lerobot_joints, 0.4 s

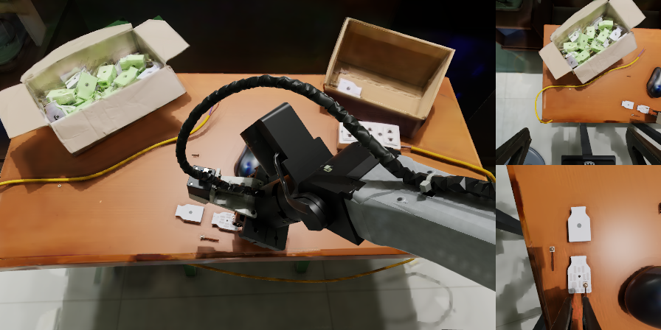R joints 37 87 44 -24 -17 -35, 224 1 44, 12 46 -88, 97 -25 1, 12. L joints 14 78 99 -85 6 11, 274 277 302, 45 0 -89, 2 -100 1, 93. Camera 54 5 553, 45 -3 -89, -3 -100 2
{"right_j1.pos": 37.2, "right_j2.pos": 86.7, "right_j3.pos": 43.9, "right_j4.pos": -24.0, "right_j5.pos": -17.0, "right_j6.pos": -35.0, "right_grip.pos": 13, "left_j1.pos": 13.6, "left_j2.pos": 77.7, "left_j3.pos": 98.7, "left_j4.pos": -84.9, "left_j5.pos": 6.5, "left_j6.pos": 10.9, "left_grip.pos": 100}

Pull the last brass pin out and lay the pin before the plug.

{"right_j1.pos": 33.8, "right_j2.pos": 86.1, "right_j3.pos": 43.2, "right_j4.pos": -24.9, "right_j5.pos": -19.9, "right_j6.pos": -39.6, "right_grip.pos": 13, "left_j1.pos": 13.6, "left_j2.pos": 77.7, "left_j3.pos": 98.7, "left_j4.pos": -84.9, "left_j5.pos": 6.5, "left_j6.pos": 10.9, "left_grip.pos": 100}
